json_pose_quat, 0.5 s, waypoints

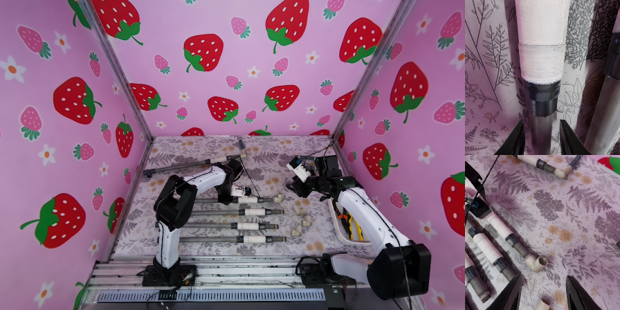R 309 -196 175, 49 49 -72, 70 -71 -1, 48. L 312 89 24, 2 0 -100, -100 0 -2, 36. Camera -133 45 894, 64 1 -77, -1 -100 -2
{"right": {"position": [0.309, -0.196, 0.175], "rotation": [0.145, -0.858, -0.350, -0.346], "gripper": 0.048}, "left": {"position": [0.312, 0.089, 0.024], "rotation": [0.007, -0.706, 0.708, -0.005], "gripper": 0.036}}

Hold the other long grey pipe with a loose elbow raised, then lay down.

{"right": {"rotation": [0.145, -0.858, -0.350, -0.347]}, "left": {"position": [0.313, 0.089, 0.003], "rotation": [0.009, -0.706, 0.708, 0.003], "gripper": 0.000}}
